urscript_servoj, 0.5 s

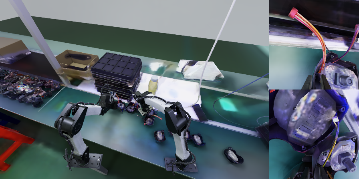R joints 37 121 96 -66 13 3, 338 -98 52, 12 -20 -97, 55 -80 23, 14. L joints -15 103 48 14 9 -9, 428 170 47, 68 -34 -65, -26 -94 22, 12. Camera -118 -3 831, 68 1 -73, 4 -100 2
servoj([0.6527, 2.1185, 1.6770, -1.1579, 0.2273, 0.0582]) # right
rq_move(217) # right
servoj([-0.2554, 1.7935, 0.8399, 0.2363, 0.1611, -0.1567]) # left
rq_move(222) # left

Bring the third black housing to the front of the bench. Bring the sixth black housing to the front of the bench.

servoj([0.6451, 2.1166, 1.6615, -1.1318, 0.2200, 0.0459]) # right
rq_move(255) # right
servoj([-0.2545, 1.7931, 0.8471, 0.2400, 0.1477, -0.1553]) # left
rq_move(255) # left
